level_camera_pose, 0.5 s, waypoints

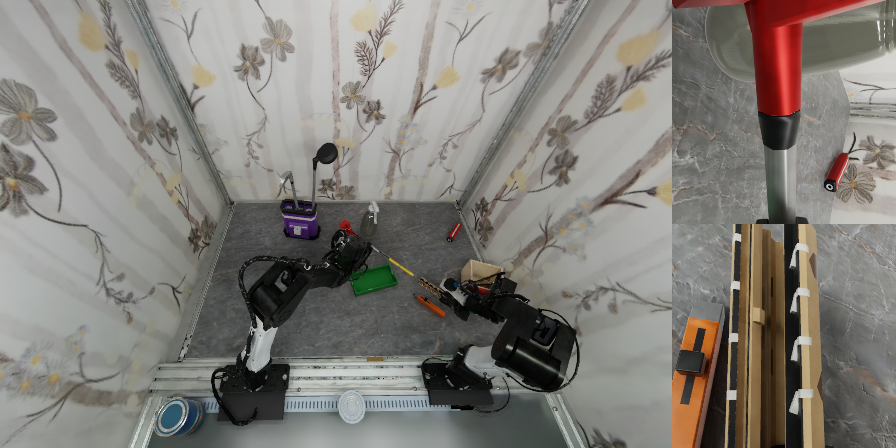R 401 851 357, -50 69 53, 57 -20 80, 29. L 130 787 533, 51 44 74, 39 -88 25, 10. Camera 897, 1 78 63, 100 -1 0
R600713339450569553557480580029 L533697383551544574539412525010

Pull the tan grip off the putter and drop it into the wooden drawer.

R608697338471587539548478585000 L531698383550547572540413529000
